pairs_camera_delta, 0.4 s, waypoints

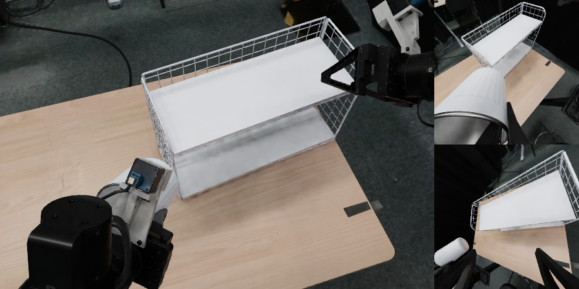R 199 -96 583, -64 -5 77, 76 6 64, 94. L -80 95 510, 30 -31 90, 91 38 -17, 8. Camera 785, 0 -51 -86

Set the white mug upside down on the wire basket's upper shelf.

R: position x=-70 y=+27 z=-48 rotation rx=-7.5 ry=-19.9 rz=+11.5 grip=+1 | L: position x=+24 y=-49 z=-26 rotation rx=+21.3 ry=+7.1 rz=+10.6 grip=-8
